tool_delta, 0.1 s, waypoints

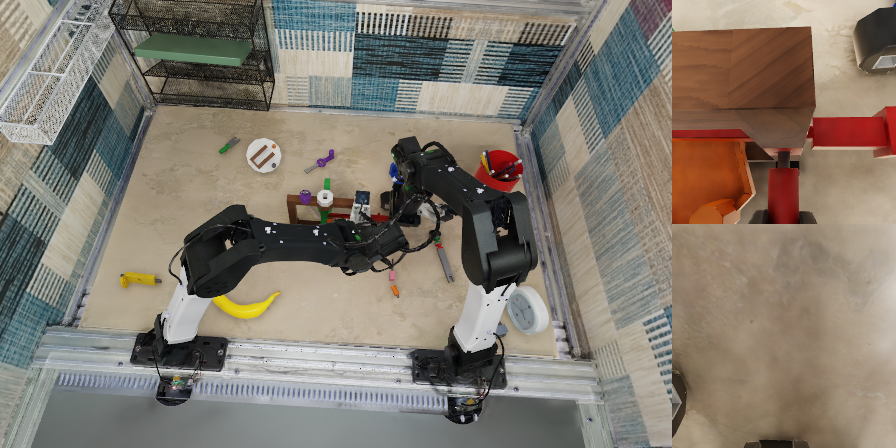R 166 881 510, -14 99 5, -9 4 -100, 14. L 68 872 470, 5 72 69, 100 2 -8, 13. Camera 946, 2 87 49, 100 -2 0

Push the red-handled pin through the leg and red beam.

R499506502496499499486 L502502501501498495487
